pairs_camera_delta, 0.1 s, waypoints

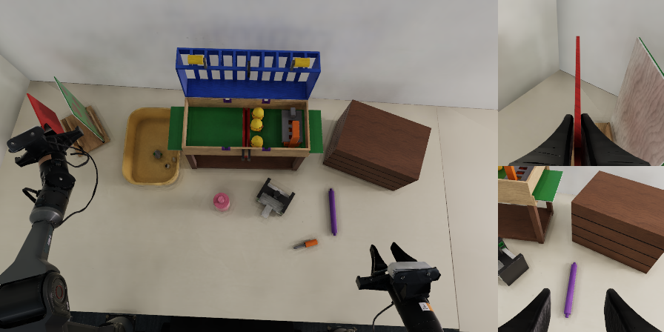R 292 182 716, -11 -63 77, 99 -9 7, 40. L -520 -95 848, -47 -66 59, 86 -49 14, 4. Camera 1002, 3 -28 -96

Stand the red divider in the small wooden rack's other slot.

R: position x=+0 y=+0 z=+1 rotation rx=-0.5 ry=+0.3 rz=+0.2 grip=+1 | L: position x=-3 y=-7 z=+19 rotation rx=+0.5 ry=-0.5 rz=-0.5 grip=-4
